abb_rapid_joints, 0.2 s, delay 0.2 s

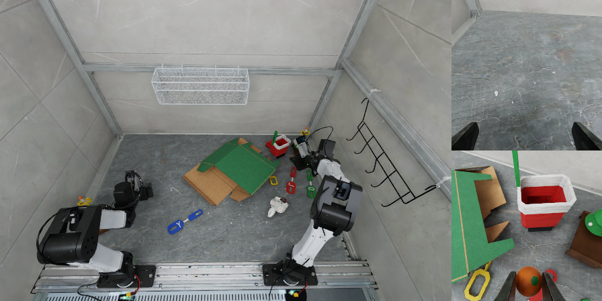R joints -23 106 75 -20 -34 -34, 469 -398 124, 69 31 -65, 40 -91 -1, 25. L joints 4 87 18 41 -3 -1, 361 339 56, 88 11 -47, 13 -99 0, 94. Camera -124 -42 876, 65 -2 -76, -1 -100 2
T_ROB_R: MoveAbsJ [-22.8,106.1,75.1,-20.0,-33.8,-34.1], vmax, fine, tool0;
T_ROB_R: g_MoveTo 24.8;
T_ROB_L: MoveAbsJ [4.3,86.7,17.6,41.3,-2.9,-1.2], vmax, fine, tool0;
T_ROB_L: g_MoveTo 94.4;

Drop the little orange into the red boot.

T_ROB_R: MoveAbsJ [-18.2,118.7,98.1,-29.2,-31.2,-32.5], vmax, fine, tool0;
T_ROB_R: g_MoveTo 20.5;
